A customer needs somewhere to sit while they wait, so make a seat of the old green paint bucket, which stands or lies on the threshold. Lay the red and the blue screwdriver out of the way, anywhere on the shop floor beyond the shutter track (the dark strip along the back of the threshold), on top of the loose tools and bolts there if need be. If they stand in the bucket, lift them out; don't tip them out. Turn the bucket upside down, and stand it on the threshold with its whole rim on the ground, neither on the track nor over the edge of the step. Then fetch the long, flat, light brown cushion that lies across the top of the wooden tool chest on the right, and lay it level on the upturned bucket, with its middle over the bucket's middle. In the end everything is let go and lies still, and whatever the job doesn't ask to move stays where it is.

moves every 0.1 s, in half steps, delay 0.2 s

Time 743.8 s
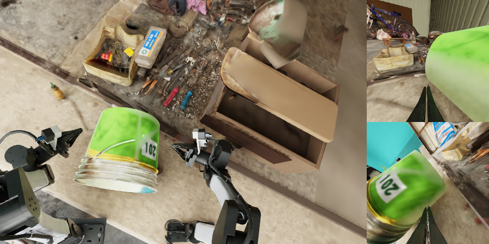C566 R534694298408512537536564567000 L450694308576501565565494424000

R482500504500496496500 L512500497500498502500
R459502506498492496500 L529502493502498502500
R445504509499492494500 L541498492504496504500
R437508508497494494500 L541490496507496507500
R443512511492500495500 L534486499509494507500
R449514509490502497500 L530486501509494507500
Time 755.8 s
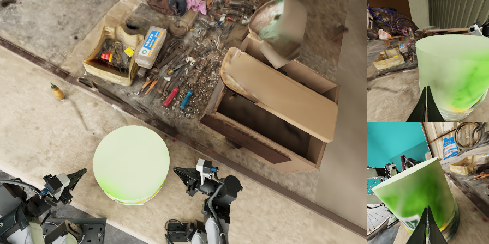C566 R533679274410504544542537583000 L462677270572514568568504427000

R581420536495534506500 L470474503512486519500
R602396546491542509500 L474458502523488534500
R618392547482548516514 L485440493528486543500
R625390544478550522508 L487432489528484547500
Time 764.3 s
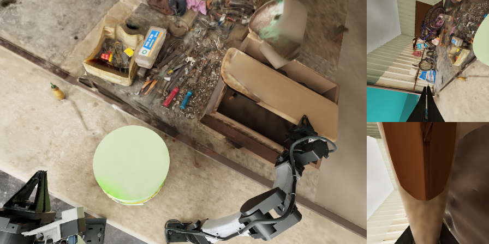C566 R666664328541511590496599490019 L455617262516500599522597496000

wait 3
R500480500
R498464500
R486442499502496498490
R476422498504494496490
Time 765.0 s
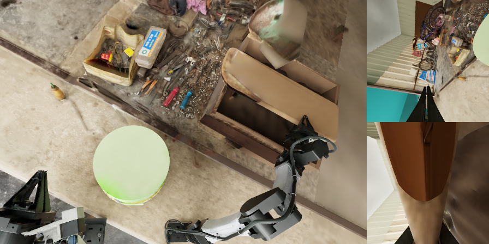C566 R666664328542512590495599489018 L455617262516500599522597496000

R443418491507486495490
R415422486509480493490
R377444483506470497490
R351482482502462502490
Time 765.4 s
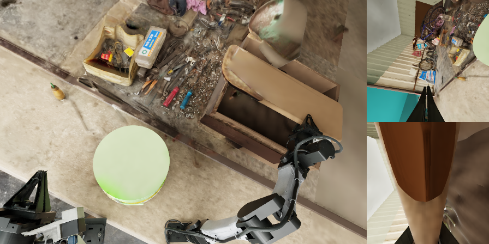C566 R663654325541510591496599491018 L455617262516500599522597496000

R339514485495456506490
R337532485493456507490
R339534479493458507490
R342534475493460507490
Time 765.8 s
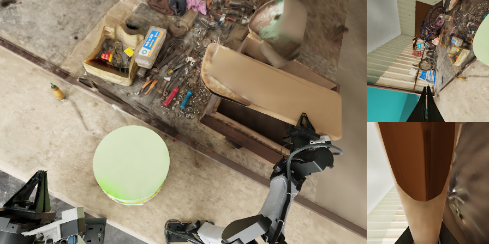C566 R640642320527503596502600496018 L455617262516500599522597496000

R344536475491460507490
R346542474491460507490
R350548474489462507490
R352554474489462509490
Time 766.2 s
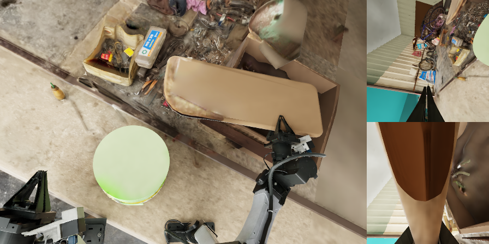C566 R616639314510501600504600498018 L455617262516500599522597496000

R358558473487464509490
R362560471487466509490
R366560472485468511490
R368560472485468511490
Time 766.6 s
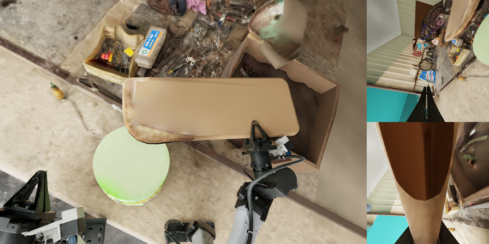C566 R586637306487499599506600502018 L455617262516500599522597496000

R374558472483470508490
R378558473483472506490
R394560476482476504490
R406562477482478504490
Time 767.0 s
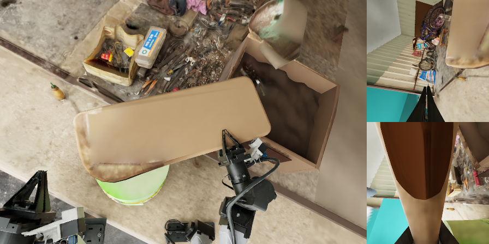C566 R560637297465497594506600505018 L455617262516500599522597496000

R419570482480480502490
R423578485480480502490
R434596492480478504490
R444610499480478504490
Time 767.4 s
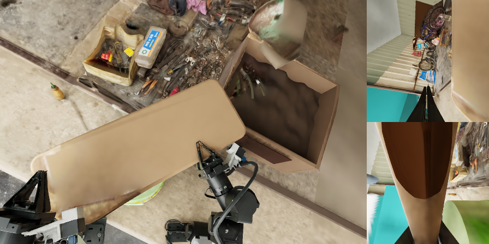C566 R540638287448496585505600508018 L455617262516500599522597496000

R463616511478484504490
R474616516476488502490
R486606519478494500490
R490598519478496500490
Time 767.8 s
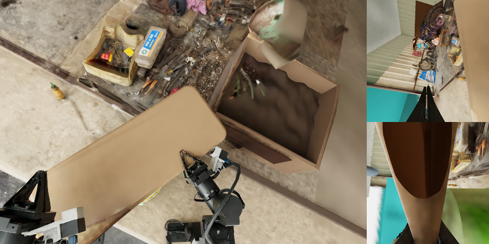C566 R531646283438494578502600509018 L455617262516500599522597496000

R494580518480498500490
R494566518480498500490
R496556518480498500490
R496552518480498500490
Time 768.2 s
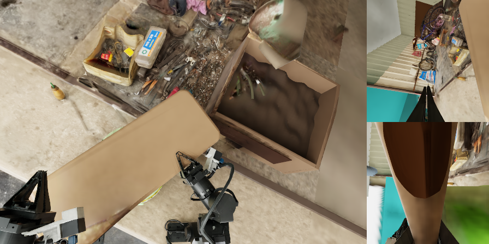C566 R530653283436495577502600508018 L455617262516500599522597496000

R496554518480500498490
R496554518480500498490
R499548516484500499490
R499538512486502499490
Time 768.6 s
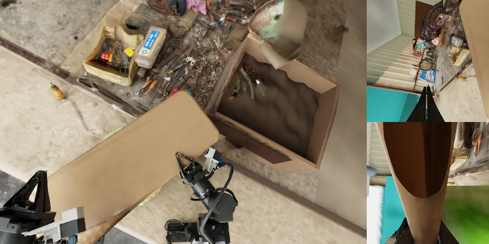C566 R530654283436495576501600507018 L455617262516500599522597496000

R499520506492502499490
R502504502
hold
hold
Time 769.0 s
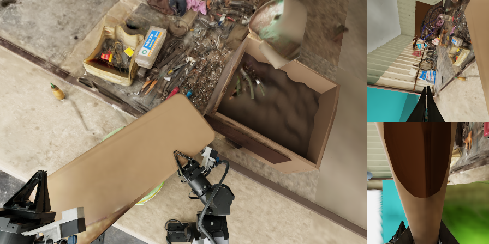C566 R530660284436501576501600499018 L455617262516500599522597496000

hold
R502502502500500498539
R502502502502500498539
R500500502502500498526
R500504500
R500508500
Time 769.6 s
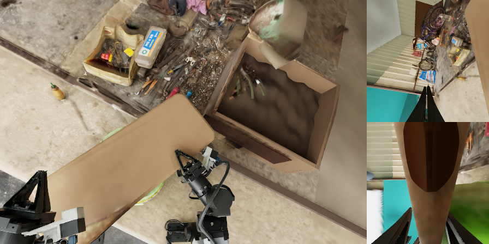C566 R530658284436499577500600500055 L455617262516500599522597496000

R500506500
R512506483
R525506466
R532502453
R529502446502494498500
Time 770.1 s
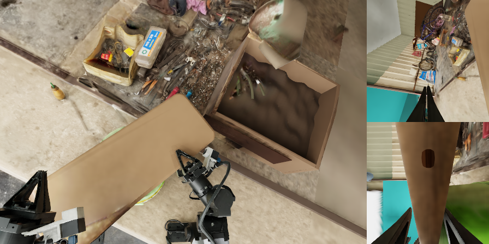C566 R531659284437500577500600500056 L455617262516500599522597496000

R525508446498490498500
R521510444498488498500
R515506445498486500500
R509500447500482498500
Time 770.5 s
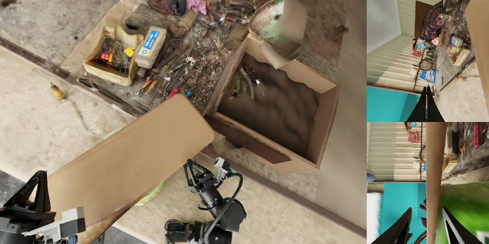C566 R540657277441500581501600501056 L455617262516500599522597496000

R498502462500482500500
R484498472502482498500
R480498480502484498500
R487498487502490500500
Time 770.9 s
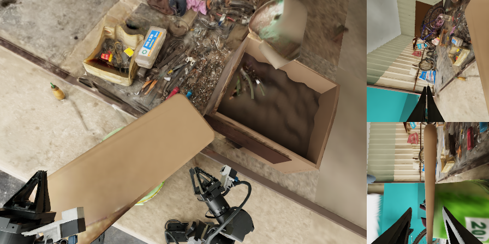C566 R545658271441501580501600500056 L455617262516500599522597496000

R493498491500494500500
R495500493
R498500498
R498500498
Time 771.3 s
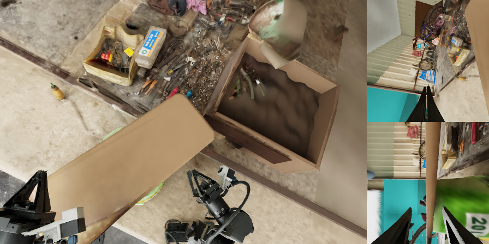C566 R543658269437500578501600501056 L455617262516500599522597496000

hold
hold
hold
hold
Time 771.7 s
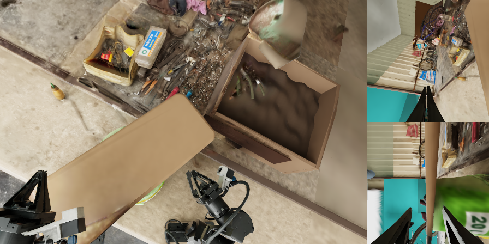C566 R542658269436500577501600500056 L455617262516500599522597496000

hold
hold
hold
hold
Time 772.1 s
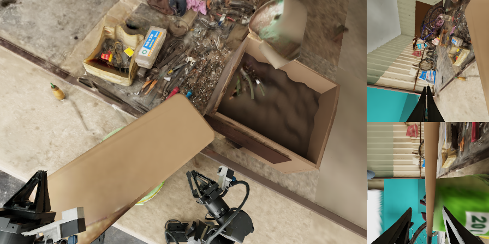C566 R542658269436500577501600500056 L455617262516500599522597496000

hold
hold
hold
hold
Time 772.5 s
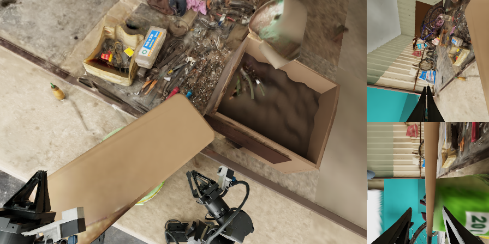C566 R542658269436500577501600500056 L455617262516500599522597496000

done
